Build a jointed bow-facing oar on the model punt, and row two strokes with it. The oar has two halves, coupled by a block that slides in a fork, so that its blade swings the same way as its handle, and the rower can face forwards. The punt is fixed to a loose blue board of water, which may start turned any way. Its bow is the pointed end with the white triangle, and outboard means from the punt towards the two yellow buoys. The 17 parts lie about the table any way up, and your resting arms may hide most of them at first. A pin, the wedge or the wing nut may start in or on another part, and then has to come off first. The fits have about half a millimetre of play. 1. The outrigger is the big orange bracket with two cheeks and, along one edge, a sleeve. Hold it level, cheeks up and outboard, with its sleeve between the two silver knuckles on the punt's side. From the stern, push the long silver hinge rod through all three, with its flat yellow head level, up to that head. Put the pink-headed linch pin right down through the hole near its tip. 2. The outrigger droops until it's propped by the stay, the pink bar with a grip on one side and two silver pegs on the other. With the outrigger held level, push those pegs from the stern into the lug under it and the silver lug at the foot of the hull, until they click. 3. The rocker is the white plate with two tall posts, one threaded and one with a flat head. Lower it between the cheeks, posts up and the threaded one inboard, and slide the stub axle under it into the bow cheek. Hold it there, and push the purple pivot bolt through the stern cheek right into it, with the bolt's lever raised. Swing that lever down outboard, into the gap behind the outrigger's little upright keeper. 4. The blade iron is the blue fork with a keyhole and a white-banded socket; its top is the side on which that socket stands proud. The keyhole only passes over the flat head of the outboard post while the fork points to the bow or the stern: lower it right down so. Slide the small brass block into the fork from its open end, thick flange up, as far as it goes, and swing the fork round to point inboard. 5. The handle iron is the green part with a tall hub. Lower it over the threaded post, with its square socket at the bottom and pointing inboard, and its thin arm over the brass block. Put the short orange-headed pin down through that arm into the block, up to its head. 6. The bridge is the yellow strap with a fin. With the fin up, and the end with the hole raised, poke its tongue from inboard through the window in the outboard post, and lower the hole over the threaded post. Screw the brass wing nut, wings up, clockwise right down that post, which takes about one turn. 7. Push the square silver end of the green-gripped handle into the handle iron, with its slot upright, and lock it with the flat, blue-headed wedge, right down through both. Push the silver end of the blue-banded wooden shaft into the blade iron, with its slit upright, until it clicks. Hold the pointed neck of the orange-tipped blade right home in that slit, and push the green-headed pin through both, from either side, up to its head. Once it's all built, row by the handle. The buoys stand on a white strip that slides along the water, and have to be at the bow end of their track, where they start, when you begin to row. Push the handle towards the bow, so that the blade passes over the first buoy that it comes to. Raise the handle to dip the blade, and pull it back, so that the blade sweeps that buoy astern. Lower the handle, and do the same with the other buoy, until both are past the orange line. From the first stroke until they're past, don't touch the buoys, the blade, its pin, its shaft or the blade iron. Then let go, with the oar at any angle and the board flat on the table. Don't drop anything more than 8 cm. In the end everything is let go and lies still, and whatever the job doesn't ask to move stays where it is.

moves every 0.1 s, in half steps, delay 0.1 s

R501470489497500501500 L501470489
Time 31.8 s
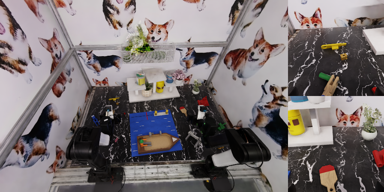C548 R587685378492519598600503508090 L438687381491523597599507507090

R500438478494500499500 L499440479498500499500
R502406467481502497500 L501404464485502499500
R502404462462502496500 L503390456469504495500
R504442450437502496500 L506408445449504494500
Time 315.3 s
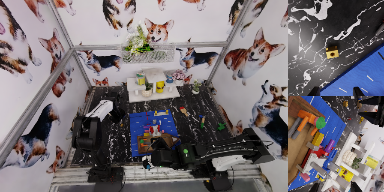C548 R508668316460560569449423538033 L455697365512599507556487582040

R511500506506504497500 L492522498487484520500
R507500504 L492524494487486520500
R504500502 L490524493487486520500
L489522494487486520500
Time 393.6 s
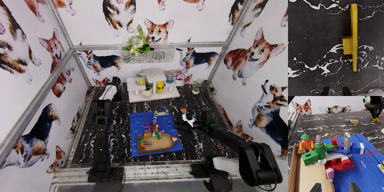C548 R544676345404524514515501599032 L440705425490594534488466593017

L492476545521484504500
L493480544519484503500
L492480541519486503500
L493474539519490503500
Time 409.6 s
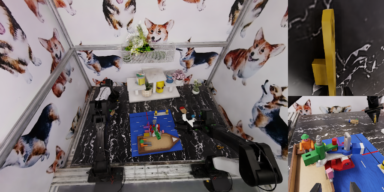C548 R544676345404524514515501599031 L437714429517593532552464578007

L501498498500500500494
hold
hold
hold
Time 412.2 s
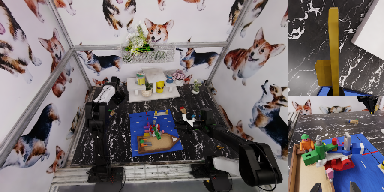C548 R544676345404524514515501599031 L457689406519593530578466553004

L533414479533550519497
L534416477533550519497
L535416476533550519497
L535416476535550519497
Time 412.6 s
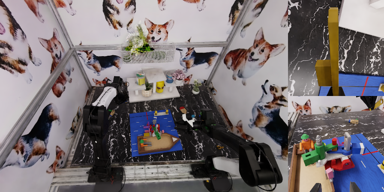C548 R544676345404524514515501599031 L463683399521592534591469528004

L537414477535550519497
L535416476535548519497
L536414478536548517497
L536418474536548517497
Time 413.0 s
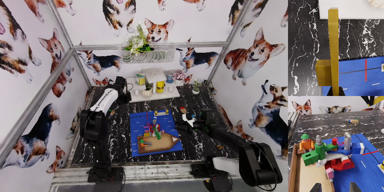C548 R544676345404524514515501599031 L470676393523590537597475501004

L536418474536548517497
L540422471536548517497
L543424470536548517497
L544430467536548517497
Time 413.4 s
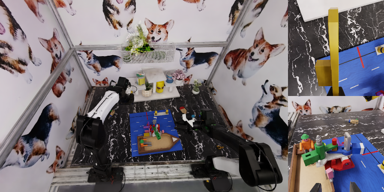C548 R544676345404524514515501599031 L477670386526588541595484475004

L544434467537548515497
L545440465540548514497
L545444465540546514497
R505500498495502497500 L549448467541546512497
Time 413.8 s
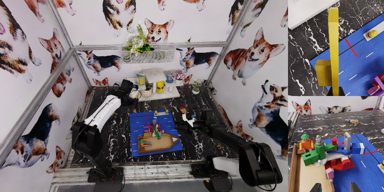C548 R544676345404524514515501599031 L484667377529586542587495450004

R510498498488502496500 L550450470541546512497
R514496498482504495491 L550456470542544511497
R516492499481504492491 L550460470542544511497
R522492498477506492495 L552462469545544510497
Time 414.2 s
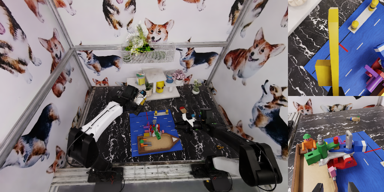C548 R545676345404526513516507599023 L491668369533583544572508431004

R522496493475506491500 L553462471545544508497
R523496490470506489500 L555462472546544506497
R523494487466506487500 L554460474545542505497
R521488486461508484500 L557460473546542504497
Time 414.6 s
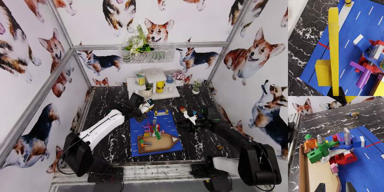C548 R548673345406531513519517597023 L499671360538580545551523417004

R520486483456510481500 L558460472546542504497
R514484478449510478500 L558462472546542502497
R509482478447512477500 L560460473546542502497
R503482477443514475500 L560460473547540500497
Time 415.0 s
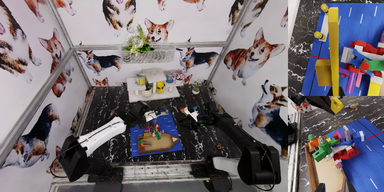C548 R550668344409541511525530592023 L507674351544577546528537411004

R500482475441514474500 L562458472547540500497
R495482475441516471500 L563458470548540498497
R496482478442518469500 L565458471547540497497
R493486474442518468500 L567460472547538496497
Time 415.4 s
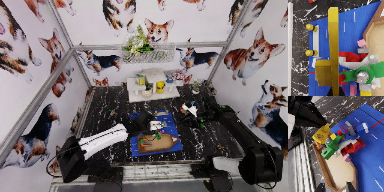C548 R548662342415553505533546583023 L515677343550573546503552415004

R492488473443520466500 L568460474547538496497
R488502471447520463500 L574466480547538493497
R485512472451520463500 L572474483541536495497
R493518478461518471500 L560480489532528494497
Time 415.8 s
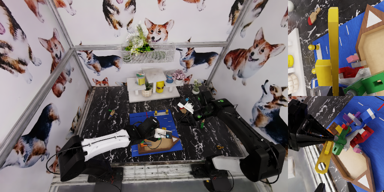C548 R544660339424565496545556569023 L523678337558566547484566427004

R498524487466520471500 L553480507529522492497
R499524493471518474500 L549474519528520490497
R496522495476514476500 L549472523526518489497
R497518496480512478500 L545474521523516490497
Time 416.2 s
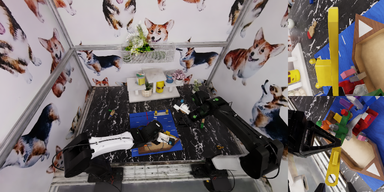C548 R542663336432572491555560558023 L528682336561564547473572436004

R501514498486510484500 L537468515518512487497
R500512500488510485500 L531462510513508484497
R498514499487508482500 L526460507510506485497
R496516498485508481500 L523462508507504486497
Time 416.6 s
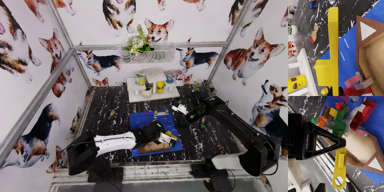C548 R541665336436576489561559552023 L530682337563562547470575441004

R496518500484508478500 L521464507505502487497
R498518499485510481500 L520466506505502487497
R502512501490508485500 L518468505505502487497
R504508500494506490500 L515470506504500488497
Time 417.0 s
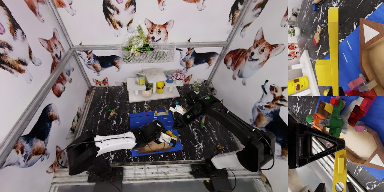C548 R540667335441580485567558547023 L532681337565560548472577442004

R506504501497504492500 L512476504502500492497
R504502500497502494500 L507482504
R504502500498500495500 L504486505
L502492501
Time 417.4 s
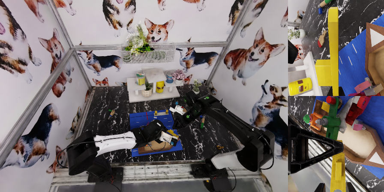C548 R540667335442580485568557545023 L533678338567557548474578443004

hold
hold
hold
hold
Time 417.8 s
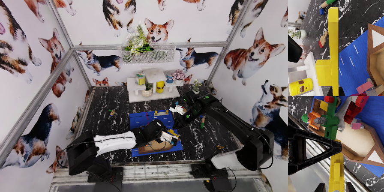C548 R541668335444581485569556545023 L533678338567557548474578443004

hold
hold
R494510499500502500500
R488520496
R488522496
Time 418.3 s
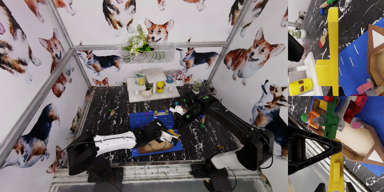C548 R540668335444582484570556545023 L533678338567557548474578443004

R490526497
R491522500
R489524499503502499500
R494518499
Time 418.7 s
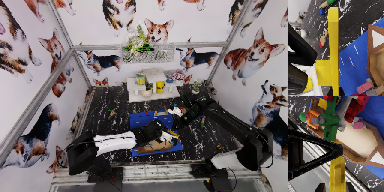C548 R538671334445582484570556544023 L533678338567557548474578443004

R494518499
R493518501
R492522498
R494516499
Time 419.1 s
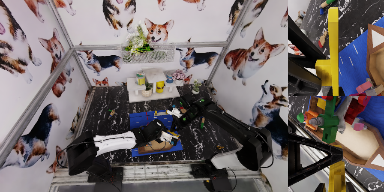C548 R537673334445582484570555545023 L533678338567557548474578443004

R497512501
R499508502502502501477
R500508500502502501477
R501508498499502502492
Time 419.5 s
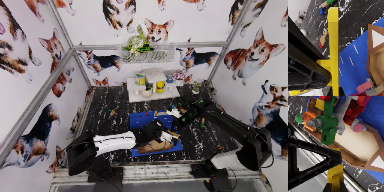C548 R537674334446583485571555545007 L533678338567557548474578443004

R499506497499502502493
R501504498501502503493
R501502498502502501493 L503498504
L503496504
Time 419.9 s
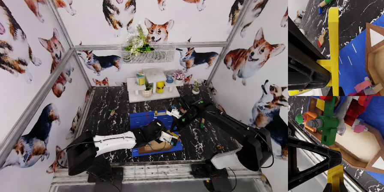C548 R537674334445582485570556544007 L533678338566558547473577443004

L503494504
L503494504
L503496504
L503496504
L503496504
L503496504
L504496502
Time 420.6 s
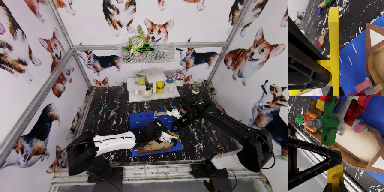C548 R537674334444582486571556544007 L533678338566558547473578443004

L504496502
L502498501
L502498501
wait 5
L502498501501500498514
L502498501501500498513
L502498501501500498510
L498506499
L498506499502504505500
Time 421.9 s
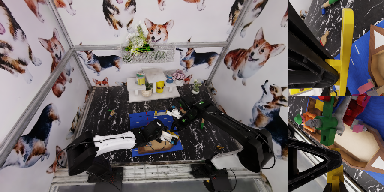C548 R537674334445582486571555544007 L533677338567556548476578442016

L498506499502504505500
L486496488502504505500
L474486480
L464476470
L456470463
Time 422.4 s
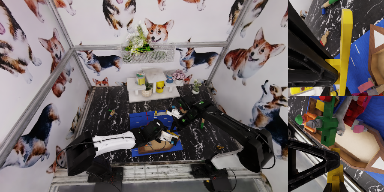C548 R536674334444582486570556545007 L532675337567556548476578443016

R503502499 L466480471
R507504499 L476492481
L482522484496502512500
L483538484493502517500
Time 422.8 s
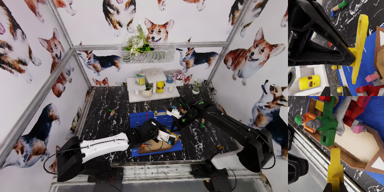C548 R537674334445582486571555545007 L529668336570551550480581445016

L483538484493502517500
L483538484493502517500
L484536487494500515500
L485532490495500513500
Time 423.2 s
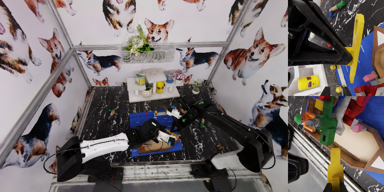C548 R537674334445582486571555545007 L529669335569553549478580444016

L488526494496500512500
L491516495497500505500
L496506498
hold
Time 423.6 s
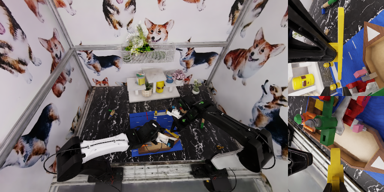C548 R537674334445582486571555545007 L527673334567557548474578443016

L502496501
L502494501
L502494501
L502494501
L502494501
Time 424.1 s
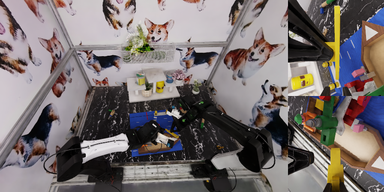C548 R537674334445582486570555545007 L527673334567558548474578443016

L502494501
L502494501
L502494501
L490484493489494492500
L479474484477488483500
L470462480465484477500
L470462475457482475500
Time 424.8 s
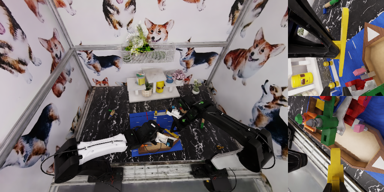C548 R537674334445582485570555545007 L525668332569555547482577438016

L475466478450482474500
L483462484448480475500
L486454493449480473500
L484448501450480471500
